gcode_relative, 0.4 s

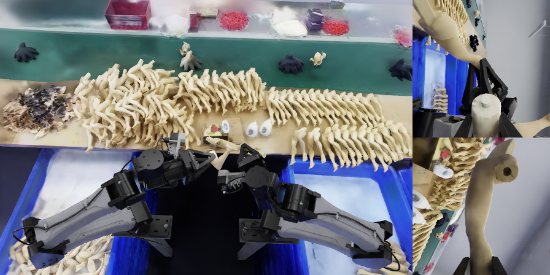R 182 -116 275, 94 23 -25, 12 46 88, 21. L 131 -7 301, 42 -89 -15, 7 -13 99, 23. Camera -192 -5 951, 52 1 -85, 4 -100 1

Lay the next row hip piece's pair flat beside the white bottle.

T1 G91 G1 X-0.7 Y2.1 Z1.3 A-0.1 B-0.1 C0.2 S0.0
T2 G91 G1 X21.5 Y-18.4 Z-28.1 A6.0 B4.3 C1.7 S0.0
